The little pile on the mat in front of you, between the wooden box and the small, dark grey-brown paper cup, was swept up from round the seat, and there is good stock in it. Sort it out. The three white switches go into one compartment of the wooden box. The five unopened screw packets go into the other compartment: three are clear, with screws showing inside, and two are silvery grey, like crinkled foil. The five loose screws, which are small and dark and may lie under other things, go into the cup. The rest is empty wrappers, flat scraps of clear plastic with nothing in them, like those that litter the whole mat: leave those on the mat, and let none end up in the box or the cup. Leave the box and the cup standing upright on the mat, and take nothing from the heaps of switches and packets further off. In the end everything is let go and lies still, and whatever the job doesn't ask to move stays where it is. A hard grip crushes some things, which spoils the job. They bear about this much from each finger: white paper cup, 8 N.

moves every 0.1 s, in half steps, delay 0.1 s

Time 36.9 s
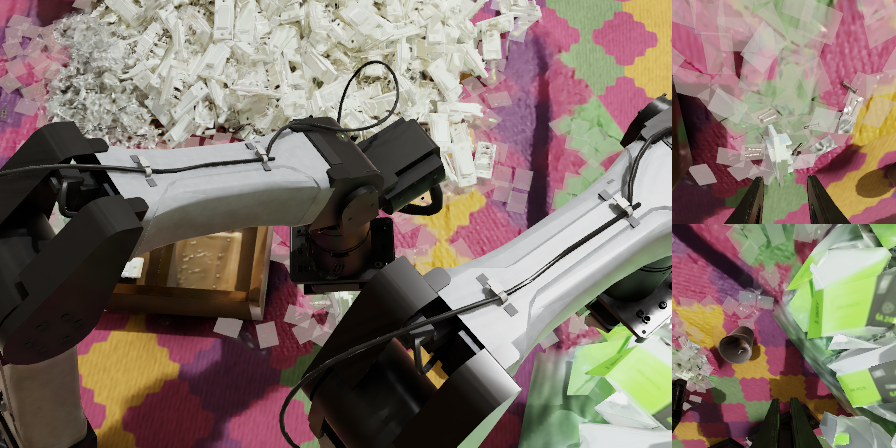C563 R559674317499600497562498421009 L503706339508600502600492503033

L502504493498494501500
L502502493
L504500492
L505500494
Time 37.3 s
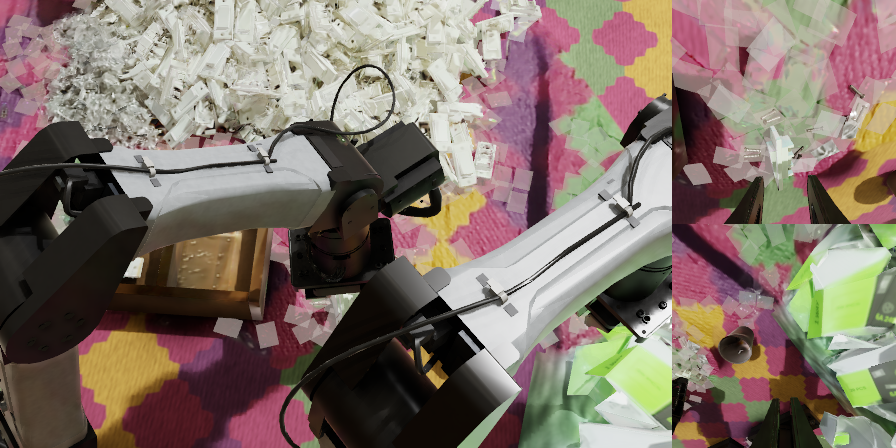C563 R559674317499600497562498421009 L503707339508600502600492506033

L503500495
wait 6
L507492496503500495500
L512484490504500492500
L510486486503500495500
